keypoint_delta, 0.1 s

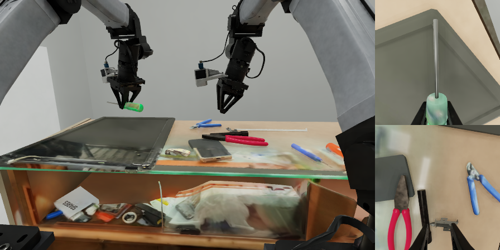R 106 115 590, -30 95 7, -7 -9 99, 31. L -210 112 647, -22 95 20, 57 -3 82, 25. Camera 205, 0 27 96, 100 1 0

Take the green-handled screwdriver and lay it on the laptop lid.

R504515493515499480508509470 L492501498474499476503496516
